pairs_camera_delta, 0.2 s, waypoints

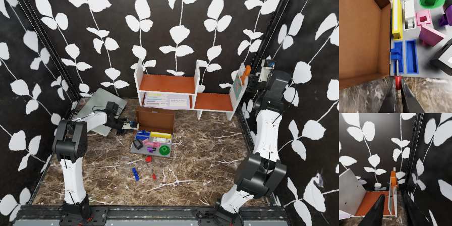R 388 -167 767, 7 -65 76, 100 7 -3, 39. L -217 109 1010, 63 39 67, -12 90 -42, 12. Camera 882, 2 -65 -76

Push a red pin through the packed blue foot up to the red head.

R: position x=+0 y=+0 z=+0 rotation rx=-0.1 ry=+0.0 rz=+0.0 grip=+1 | L: position x=+13 y=+0 z=-1 rotation rx=+0.5 ry=+1.7 rz=+1.2 grip=-12
